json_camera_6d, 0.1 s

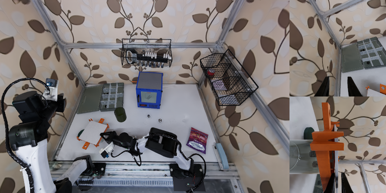R -269 245 787, -94 -23 23, -2 -65 -76, 10. L -417 -7 594, -22 -48 85, 93 17 34, 29. Camera 895, -2 -63 -78
{"right": {"position": [-0.269, 0.245, 0.787], "rotation": [-0.327, 0.720, -0.612, -0.025, -0.654, -0.756], "gripper": 0.010}, "left": {"position": [-0.417, -0.007, 0.594], "rotation": [0.303, -0.861, -0.409, 0.926, 0.166, 0.338], "gripper": 0.029}}

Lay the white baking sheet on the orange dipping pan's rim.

{"right": {"position": [-0.264, 0.246, 0.785], "rotation": [-0.330, 0.719, -0.611, -0.022, -0.653, -0.757], "gripper": 0.009}, "left": {"position": [-0.417, -0.007, 0.594], "rotation": [0.304, -0.860, -0.409, 0.926, 0.167, 0.337], "gripper": 0.030}}
